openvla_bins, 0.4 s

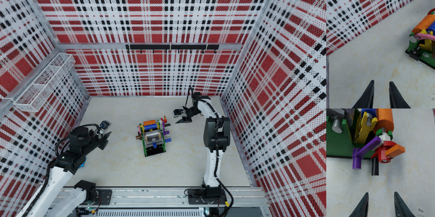R 89 72 929, -74 43 53, -22 -88 41, 38. L -300 128 766, 28 -31 91, 83 55 -7, 22. Camera 879, 0 -65 -76

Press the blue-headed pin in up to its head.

128 128 128 128 128 129 105 114 132 124 88 114 90 59
